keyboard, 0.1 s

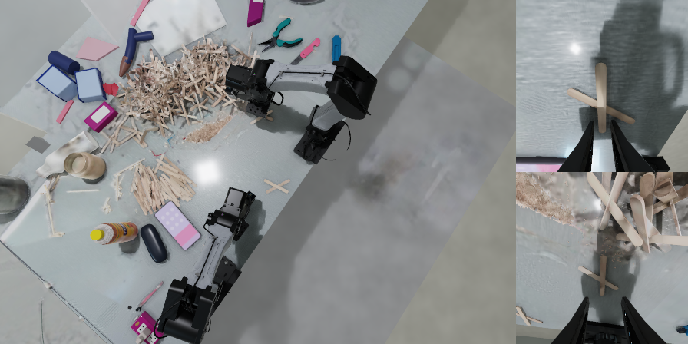R 11 1032 361, 0 100 -1, 36 1 93, 45. L -82 1079 -20, 0 100 -1, 79 -1 -61, 25. Camera 1093, 0 99 14, 100 0 0

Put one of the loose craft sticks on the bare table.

R> a6 f5 w1 x20 L> d1 r1 w2 x10
